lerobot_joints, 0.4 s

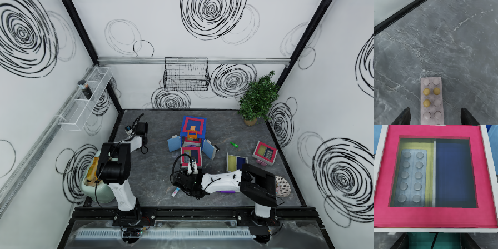R joints 72 109 59 -21 45 62, 230 20 47, 76 3 -65, 3 -100 -1, 56. L joints -2 105 60 -15 -29 -41, 418 384 49, 42 49 -77, 76 -65 0, 52. Camera -126 52 888, 64 0 -77, 0 -100 1
{"right_j1.pos": 72.0, "right_j2.pos": 108.5, "right_j3.pos": 59.4, "right_j4.pos": -20.9, "right_j5.pos": 44.8, "right_j6.pos": 62.0, "right_grip.pos": 59, "left_j1.pos": -1.9, "left_j2.pos": 105.5, "left_j3.pos": 59.7, "left_j4.pos": -14.9, "left_j5.pos": -29.0, "left_j6.pos": -41.4, "left_grip.pos": 55}

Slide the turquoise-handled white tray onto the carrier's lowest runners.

{"right_j1.pos": 70.4, "right_j2.pos": 110.4, "right_j3.pos": 61.5, "right_j4.pos": -21.1, "right_j5.pos": 44.8, "right_j6.pos": 61.9, "right_grip.pos": 43, "left_j1.pos": -1.9, "left_j2.pos": 105.5, "left_j3.pos": 59.7, "left_j4.pos": -14.9, "left_j5.pos": -29.0, "left_j6.pos": -41.4, "left_grip.pos": 55}
